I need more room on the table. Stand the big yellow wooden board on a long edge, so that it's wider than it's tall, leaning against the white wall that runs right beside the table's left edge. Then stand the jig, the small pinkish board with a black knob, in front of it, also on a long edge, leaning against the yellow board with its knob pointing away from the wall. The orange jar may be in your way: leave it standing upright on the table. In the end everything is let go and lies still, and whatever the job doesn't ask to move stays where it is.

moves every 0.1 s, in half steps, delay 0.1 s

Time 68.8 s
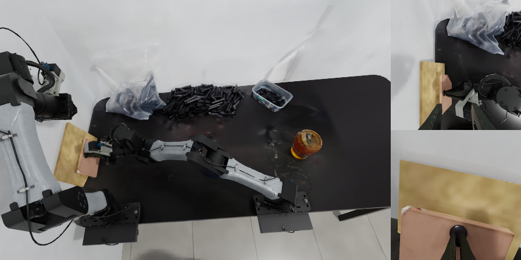C559 R397689341402515487484476596007 L406632350496588548600501506035

R498492500
R500494500
hold
hold
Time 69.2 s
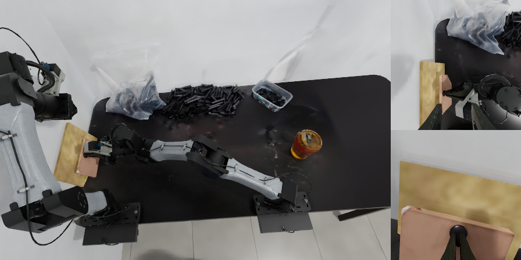C559 R397689340402515487484476596007 L406632350496588548600501506035

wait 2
R490506499
R482512499500500502494
R482514499
R486522497
R488520499
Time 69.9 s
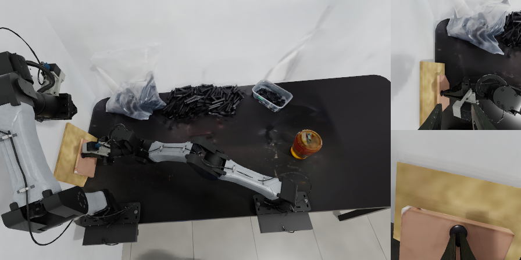C559 R395690340402513486484475596007 L406632350496588548600501506035

R488514501
R492512502
R494514502
R498516502
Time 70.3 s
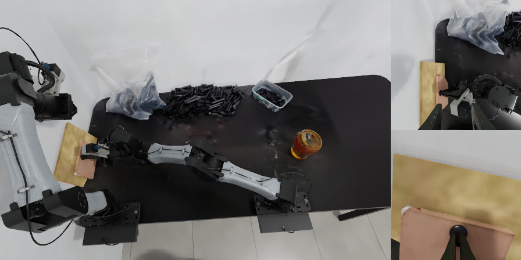C559 R393692340402513486483476596007 L406632350496588548600501506035

R498518502
R498514502
R498510504
R498504504
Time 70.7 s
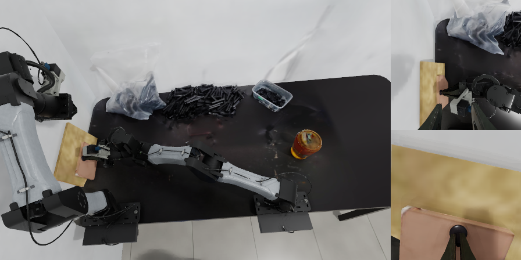C559 R393695340402514486483476596007 L406632350496588548600501506035

hold
hold
hold
hold
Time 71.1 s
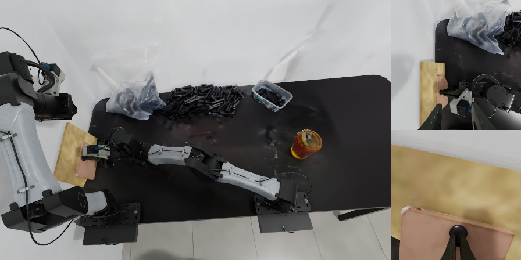C559 R393695340402513486483476596007 L406632350496588548600501506035

hold
hold
R500502502500502500528
R500502502500502500528
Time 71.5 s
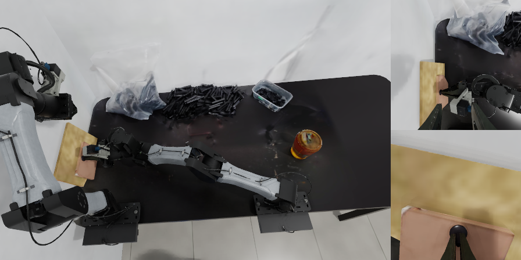C559 R393695340402513486483476596011 L406632350496588548600501506035

R500502500500502500518
hold
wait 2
R520492505
R538480506
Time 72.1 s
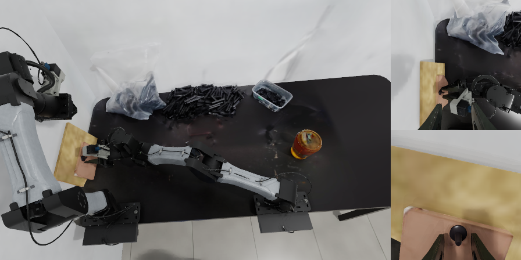C559 R393695340402512486484475595033 L406632350496588548600501506035

R563466510
R569426516
R557406519502500508500
R554414525502500508500
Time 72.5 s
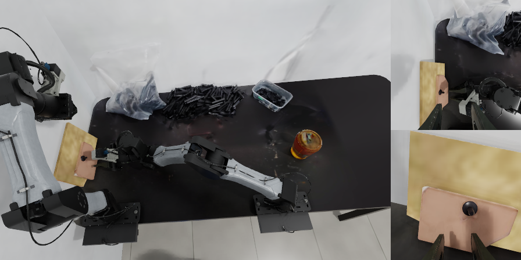C559 R402697338402515487483477596033 L406632350496588548600501506035

R551442523
R549464515
R543466511
R539460510
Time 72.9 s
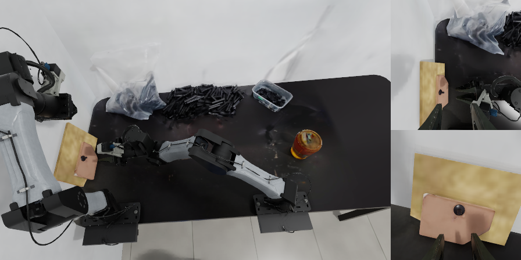C559 R408691340402514488485477596033 L406632350496588548600501506035

R535452510
R531450510
R531454510
R531458510
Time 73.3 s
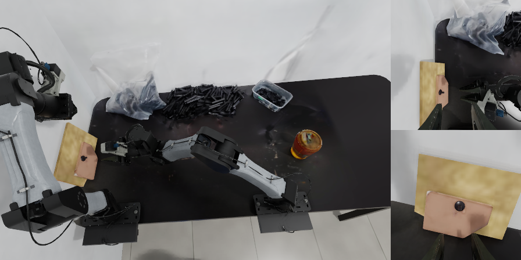C559 R411690341402514488484477596033 L406632350496588548600501506035

R531460510
R525460511
R519460509
R517462509
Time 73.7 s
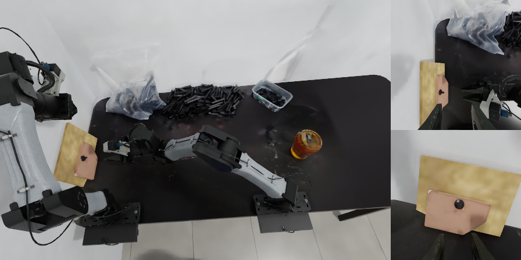C559 R413689341402514487484477596033 L406632350496588548600501506035

R516464507
R516464507
R517464509
R517464509
R515462509
R517464509
R517464509
R517464509
R515464509
R515464509
R510466507
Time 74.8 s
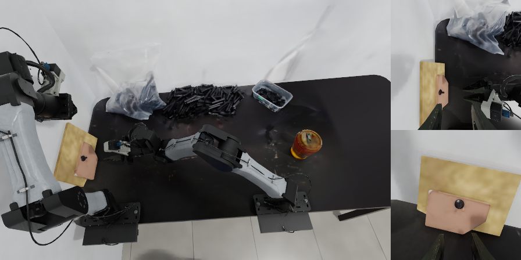C559 R414689341402514487484477596033 L406632350496588548600501506035

R510474503
R510478503
R508480504
R506484504
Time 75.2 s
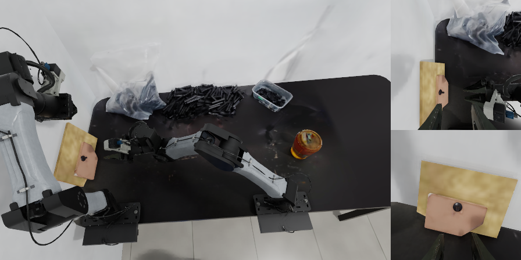C559 R414686342402513487484477596033 L406632350496588548600501506035

R506488504
R506488504
R506488504
R506488504
R504488504
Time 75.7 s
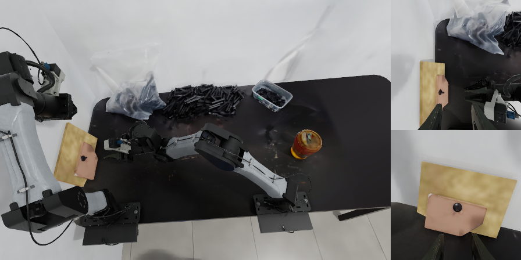C559 R415686342402513487484477596033 L406632350496588548600501506035

R502492502
R502496500
hold
hold
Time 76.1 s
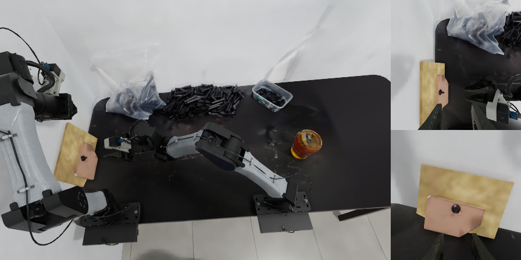C559 R415685342402513487484477596033 L406632350496588548600501506035

hold
hold
hold
hold
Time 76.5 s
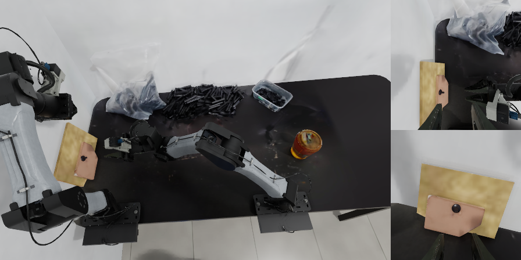C559 R415685342402513487484476596033 L406632350496588548600501506035

hold
hold
hold
hold
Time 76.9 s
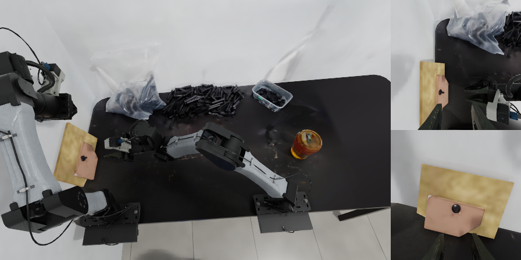C559 R415685342402513487484476596033 L406632350496588548600501506035

hold
hold
hold
hold
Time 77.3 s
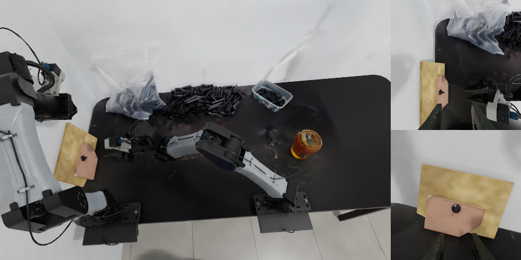C559 R415685342402513487484476596033 L406632350496588548600501506035

done
